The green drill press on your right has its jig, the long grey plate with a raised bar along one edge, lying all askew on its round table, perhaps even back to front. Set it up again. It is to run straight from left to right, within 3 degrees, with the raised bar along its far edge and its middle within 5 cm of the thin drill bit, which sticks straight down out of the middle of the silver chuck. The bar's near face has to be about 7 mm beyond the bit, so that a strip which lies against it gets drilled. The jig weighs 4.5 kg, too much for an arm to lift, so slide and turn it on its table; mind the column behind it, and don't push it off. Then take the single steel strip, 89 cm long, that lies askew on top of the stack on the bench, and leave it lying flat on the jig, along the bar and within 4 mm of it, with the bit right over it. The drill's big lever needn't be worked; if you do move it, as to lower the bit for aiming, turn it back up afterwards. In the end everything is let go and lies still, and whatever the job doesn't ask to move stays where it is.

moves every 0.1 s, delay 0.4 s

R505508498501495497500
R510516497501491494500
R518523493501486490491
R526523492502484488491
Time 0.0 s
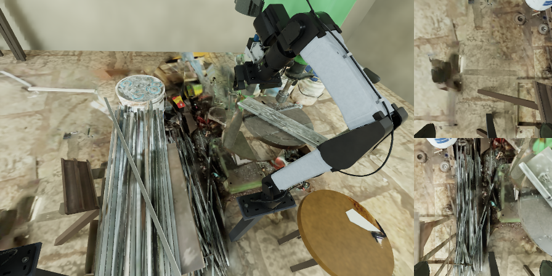C548 R546585382488587547596499527093 L353588330488589544596498529092

R523517493503485489500
R523518493501485490493
R526522493500486489493
R530526492499486488500
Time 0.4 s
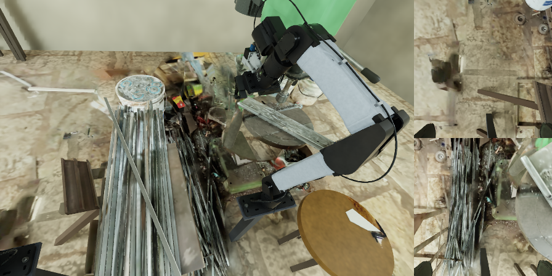C548 R550594381491589544592491537084 L353588330488589544596498529092

R520516494500489492500
R520515492499487492491
R523519491497485491491
R523520490497485491500
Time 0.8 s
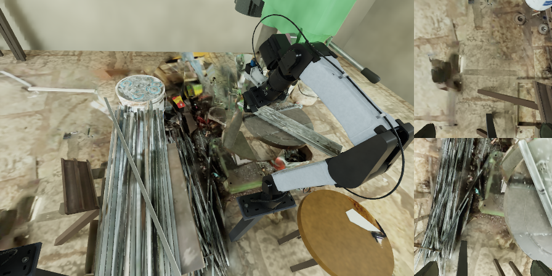C548 R558603378497591541585481549077 L353588330488589544596498529092

R527516493497484493488
R532513494497483494488
R536513494496481493494
R536510496497481495492
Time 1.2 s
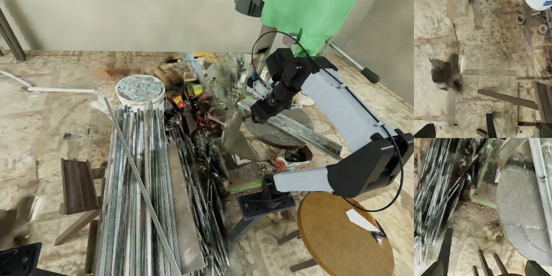C548 R565609375501593537578476558069 L353588330488589544596498529092

R537508499497482498493
R538506501498483499500
R526505502498485500500
R526505501498486502500
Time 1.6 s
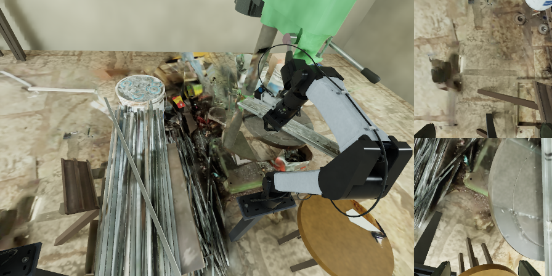C548 R577615373504595531569475568055 L353588330488589544596498529092

R530505500499489504500
R537505499498491504500
R528500501500491503500
R529497501501491504500
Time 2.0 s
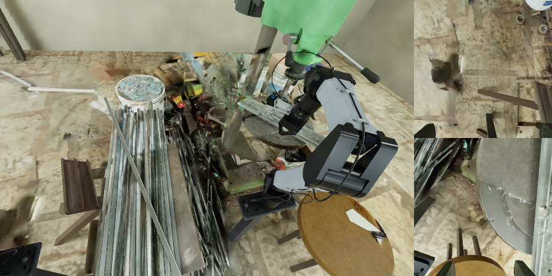C548 R591618372501596526561478576050 L353588330488589544596498529092

R533494500502492506500
R539496499501493507500
R527495502502493505500
R528494503503493505500
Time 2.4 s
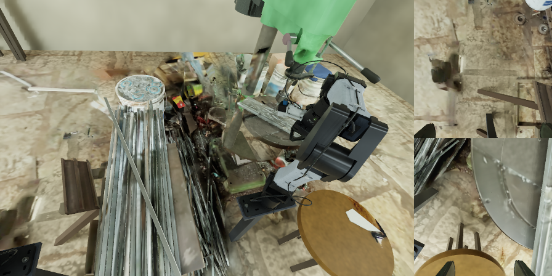C548 R602622370496598521559485579050 L353588330488589544596498529092

R533492503503494506500
R541494503503495507500
R542497504503496507500
R542498505504498505500
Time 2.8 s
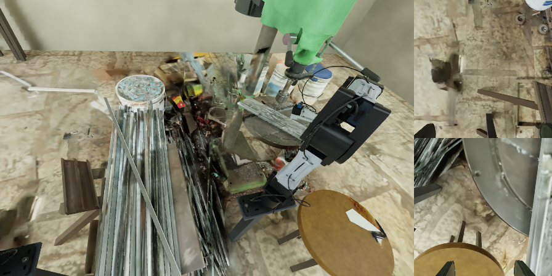C548 R613623368487598517557493582050 L353588330488589544596498529092

R539499505504499504500
R534498504504500503500
R523497504504500502500
R519497504504501501500
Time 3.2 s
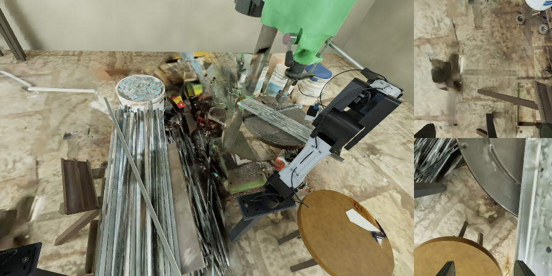C548 R627624368478596516557499582050 L353588330488589544596498529092

R518497505503501500500
R519498505503502500500
R517498504
R515498503
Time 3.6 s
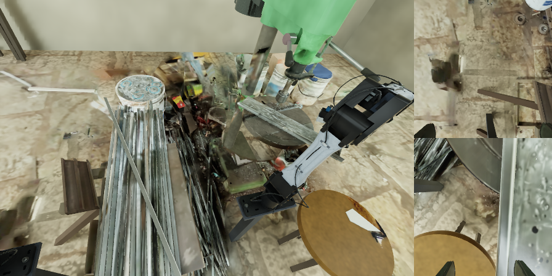C548 R635625368475595517557500582050 L353588330488589544596498529092

R513497503
R513497503502502501500
R513498502
R513498502502502500500
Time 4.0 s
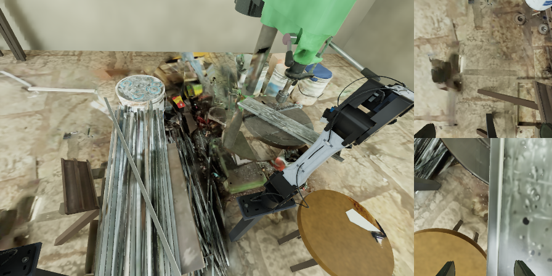C548 R639626369475595518558500582050 L353588330488589544596498529092

R510497502
R507496502
R506496502
R506496502
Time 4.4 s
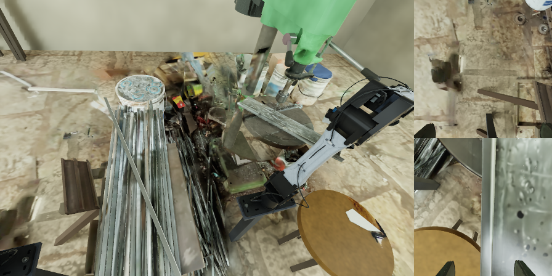C548 R642627369475595518558500581050 L353588330488589544596498529092

R506496502
R506496502
R504497501
R502498501
hold
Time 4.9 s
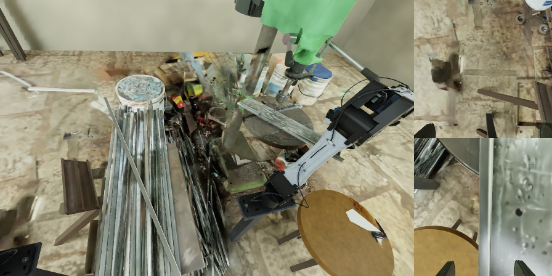C548 R642627369475595518558500581050 L353588330488589544596498529092

hold
hold
hold
R498502498500501500500
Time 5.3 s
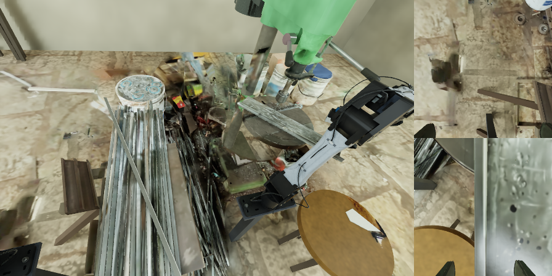C548 R644626370475595520559499581050 L353588330488589544596498529092

R495504496
R495510496
R494516496
R495518497
R494518497
R494516497
R494514497
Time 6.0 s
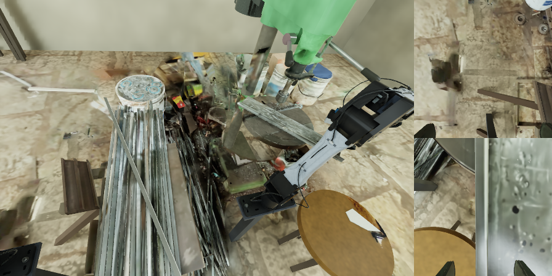C548 R643629370475595520559499580050 L353588330488589544596498529092

R494512497
R494511497
R494509497
R495509497
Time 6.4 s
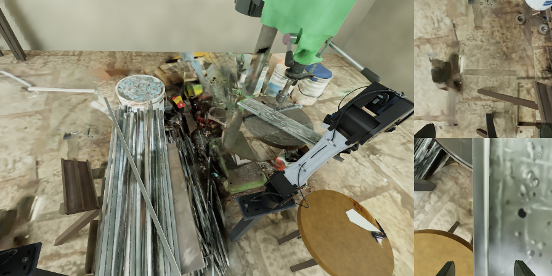C548 R643634369475595520559499580050 L353588330488589544596498529092

R495510497
R495508497
R494507497
R495507497
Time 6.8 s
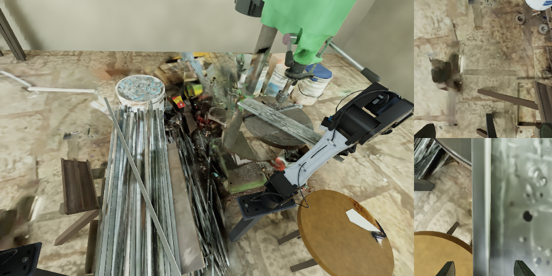C548 R643637369475595520559499580050 L353588330488589544596498529092

R494506497499501501480
R495505497499501501480
R495505497500501501490
R495505497
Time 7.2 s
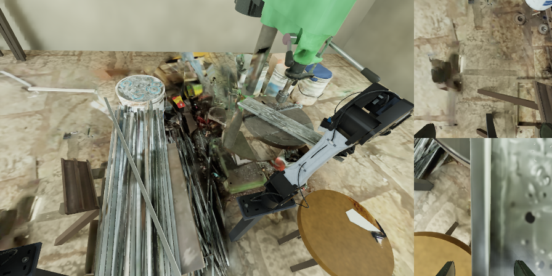C548 R643638369475595520559498580050 L353588330488589544596498529092

R495505497
R494503497
R495503497498500501470
R496503498498500501470
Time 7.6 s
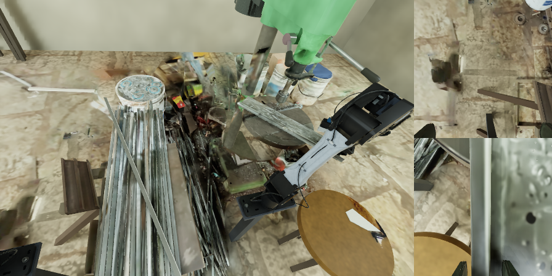C548 R643639369475595521560498580030 L353588330488589544596498529092

R498504499498500501487
R498504499498500501486
R498504499498500501486
R498504499
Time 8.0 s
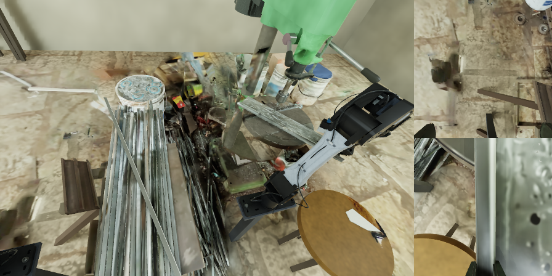C548 R642639369475594521560498580014 L353588330488589544596498529092

R498504499
R498504499
R498504499
R499504498
R499503498
R499504499
R499504499
R499503498
R499503498
R499503498
R500504499
R500503499
R499502499499502500490
R500501499499503500490
R499501499499505500490
R498501498499507500490
R498501498499508501490
R497501498498509501490
R496501498498510502490
R495501498498512502490
R494501497498513502490
R493501496498514503490
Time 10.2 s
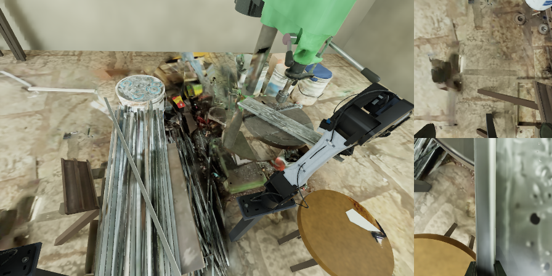C548 R642639369477595522561496579015 L353588330488589544596498529092

R492501496498515503490
R490501495498514504490
R489501495498514504490
R490501495498514504490
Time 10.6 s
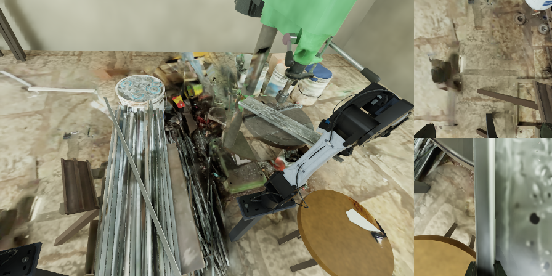C548 R641639368479595523563495577015 L353588330488589544596498529092

R489501495498514504490
R489501494498514505490
R488501494499513505490
R488501494499513505490
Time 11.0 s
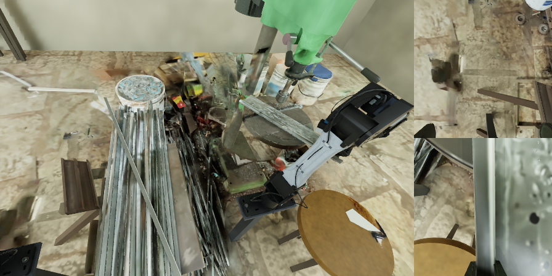C548 R640639367482595524568494573015 L353588330488589544596498529092

R487501493499513505490
R487501493498513505490
R487501493498513505490
R486501493498513506490
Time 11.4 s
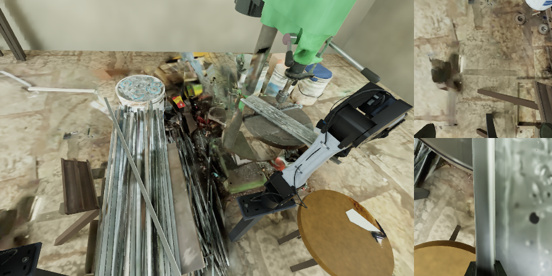C548 R638639367483595526571494570015 L353588330488589544596498529092

R486501493498513506490
R485500492498513506490
R484500492498514506490
R484500492498514506490
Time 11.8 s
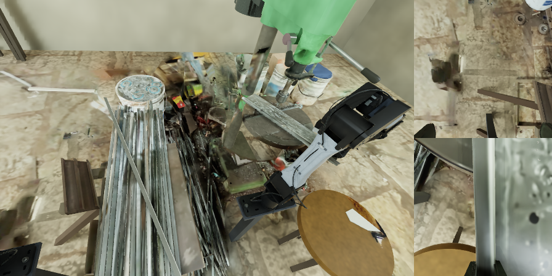C548 R637639366485595527574493566015 L353588330488589544596498529092

R483500492498514506490
R483501492498514506490
R482500492498515506490
R482500492498515506490
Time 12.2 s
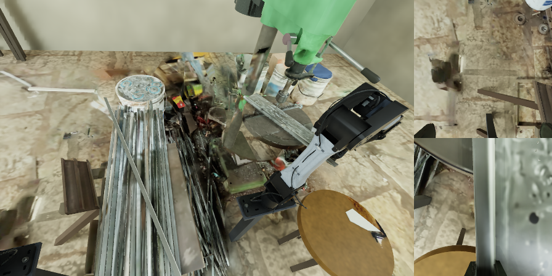C548 R634639365486595528578493562015 L353588330488589544596498529092

R481500493498515506490
R481500493498515506490
R481500493498515506490
R481500493498516506490
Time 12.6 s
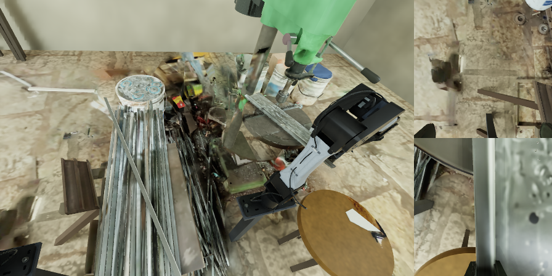C548 R631639363488595529582493556015 L353588330488589544596498529092

R480500493498516506490
R479500493498517506490
R478500493498517506490
R478500494498517506490
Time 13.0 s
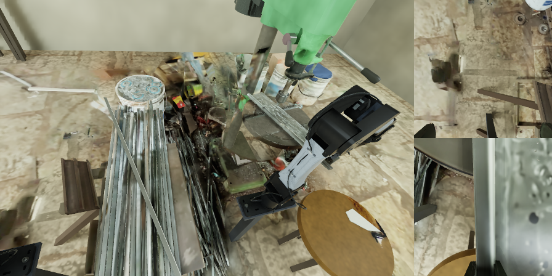C548 R628639362491595530587493550015 L353588330488589544596498529092

R477500494498517507490
R477500495498518506490
R476500495498518506490
R476500495498518506490
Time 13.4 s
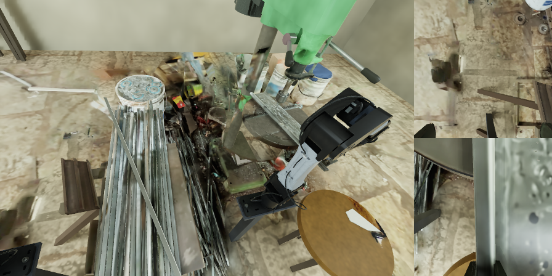C548 R624639360493595531591493541015 L353588330488589544596498529092

R477500496499518506490
R478500496499518506490
R478500496499518506490
R478500497499518506490
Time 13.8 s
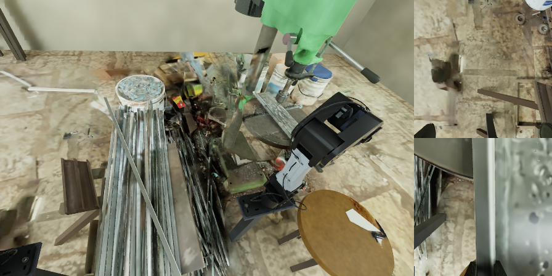C548 R619639360496595531594494532015 L353588330488589544596498529092

R478500497499519506490
R478500497499519506490
R478500497499519506490
R478500498499519506490
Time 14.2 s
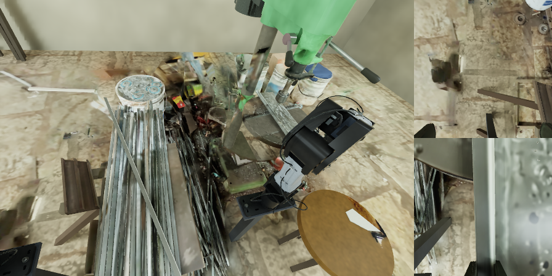C548 R614639359499595532597494523015 L353588330488589544596498529092

R479500498499519506490
R479500498500520506490
R480500499500520506490
R481500499500520506490
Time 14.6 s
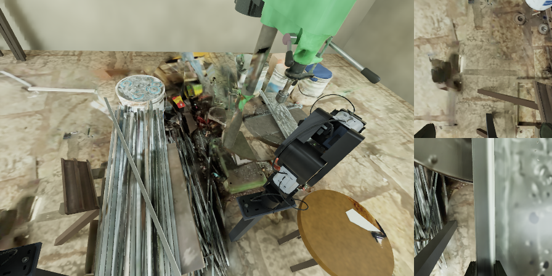C548 R609639359502595531599494513015 L353588330488589544596498529092

R481500500500520505490
R481500500500520505490
R482500500501521505490
R483500500501520505490
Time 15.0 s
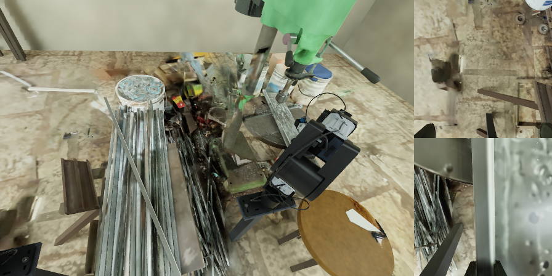C548 R604639359504595531600494505015 L353588330488589544596498529092

R487500500501518505490
R489499500501514505490
R489499500501510505490
R488499501502507505490
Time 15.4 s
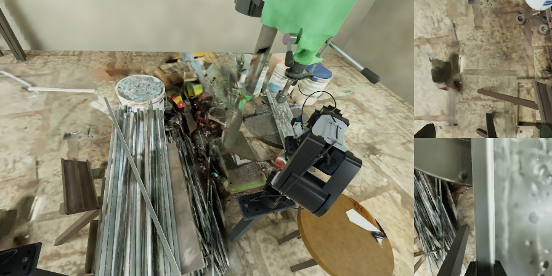C548 R599639360508595531600494494015 L353588330488589544596498529092

R486499502502505505490
R485499502502503505490
R486499501501503505490
R488499501502503505490
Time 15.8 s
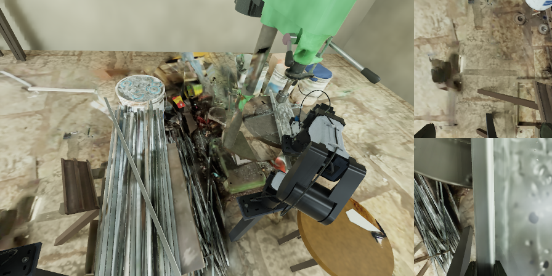C548 R597639361510595530599494489015 L353588330488589544596498529092

R489498501502502505490
R489498501502502506490
R490499501502502506490
R490498501502502506490
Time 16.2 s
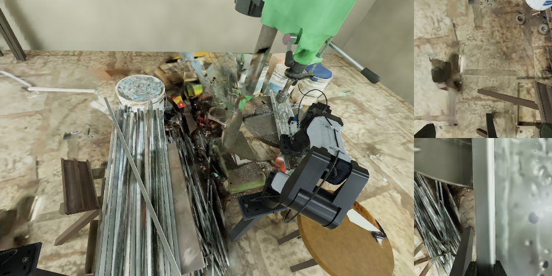C548 R596639361511595530599493488015 L353588330488589544596498529092

R490498501502502506490
R490498501503502505490
R490498501502502505490
R490499501501502506490
R491499501502502506490
R491499501502502506490
R491499501502502506490
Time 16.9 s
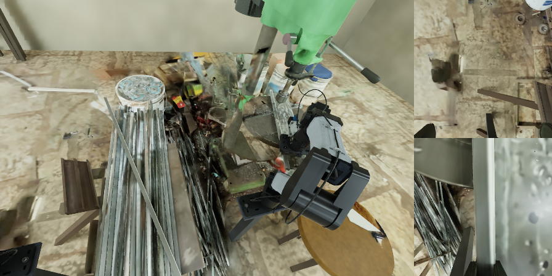C548 R596639361511595530599493488015 L353588330488589544596498529092

R491499501501502506490
R491499501501502506490
R492499501502501505490
R493499501502501505490
R493499501501501505490
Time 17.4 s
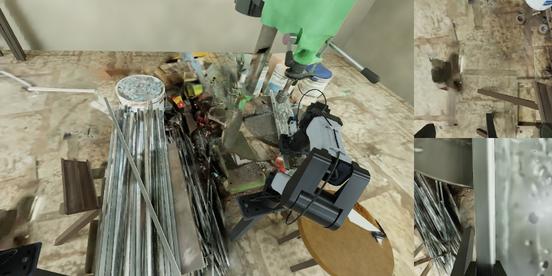C548 R595639361511595531599493487015 L353588330488589544596498529092

R493499501501501505490
R493499501501501505490
R493499501502501505490
R493499501502501505490
R493499501501501505490
R493499501501501505490
R493499501501501505490
R492499501502503505490
R491499502502505505490
R491499502501508505490
R492499502501510504490
R492499502501511504490
R493499503501511503490
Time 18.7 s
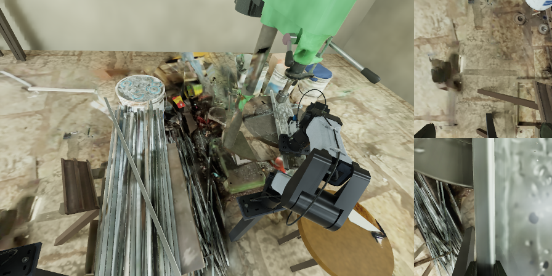C548 R595639361510595531599494486015 L353588330488589544596498529092

R494498503501512502490
R494498504502512501490
R494497505502513501490
R495498505502513500490
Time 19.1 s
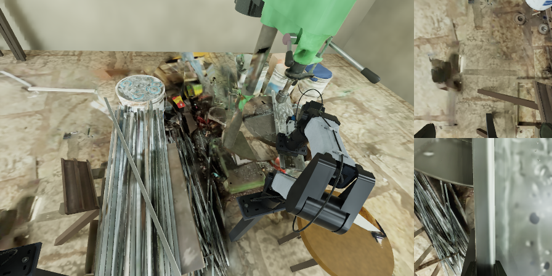C548 R592639362510595530598496481015 L353588330488589544596498529092

R495497506502513500490
R495497507502513500490
R494497508502513500490
R495497508502513499490
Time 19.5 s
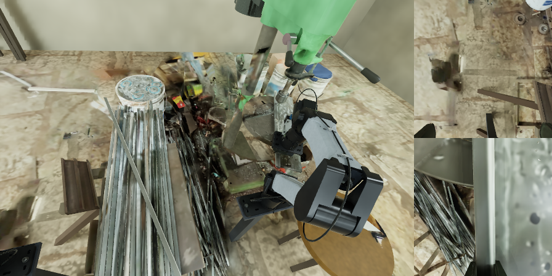C548 R588639362511595530597497474015 L353588330488589544596498529092

R495497509502513500490
R495497509502513500490
R495497510502513500490
R494497511502513500490
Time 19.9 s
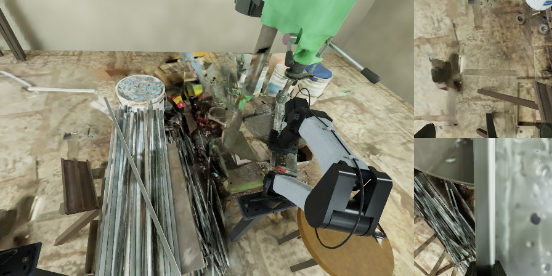C548 R585639363512595530595498468015 L353588330488589544596498529092

R493497512502513500490
R493497512502512500490
R492497513502511501490
R492497513502511501490
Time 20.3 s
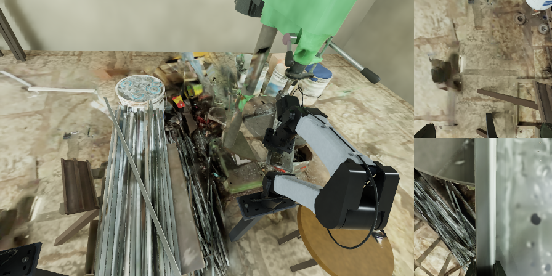C548 R582639364514595529593498462014 L353588330488589544596498529092

R491497514502511501490
R491497515502510501490
R490496515502510501490
R490496515502510501490
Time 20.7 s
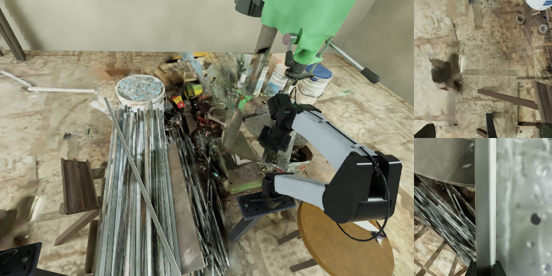C548 R579639366517595528589498454014 L353588330488589544596498529092

R490497516502510501490
R490497516503510501490
R491497516503510501490
R491497516503510501490
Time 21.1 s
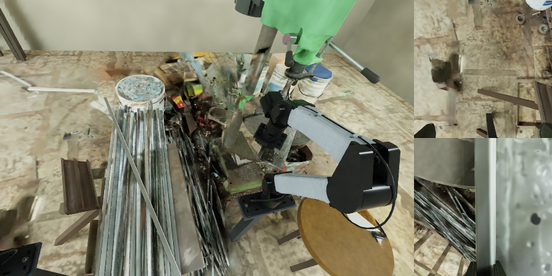C548 R576639368519595526585497448014 L353588330488589544596498529092

R490497517503510501490
R490497518503510501490
R490497518503510501490
R490497519503510501490
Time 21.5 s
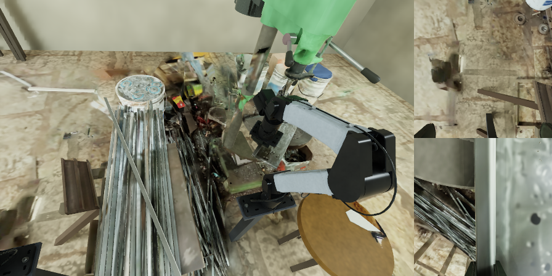C548 R573639370521595524582497442015 L353588330488589544596498529092

R489497519503510501490
R489496520503510502490
R489496520504510502490
R489496521504510502490
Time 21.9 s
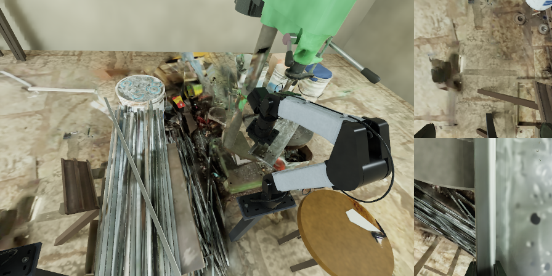C548 R571639372523595523578496438015 L353588330488589544596498529092

R489497521504510502490
R489497522504510502490
R489497522504510502490
R489498522504510501490
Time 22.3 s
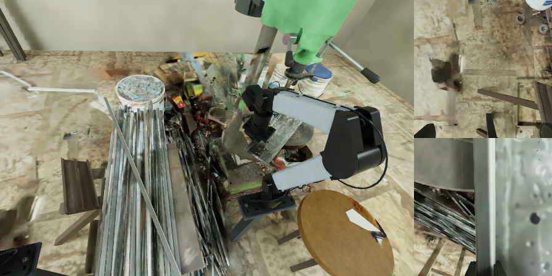C548 R568639375525595520573495432015 L353588330488589544596498529092

R490498522504510501490
R490499522504510501490
R490499523504510502490
R490499524504510502490
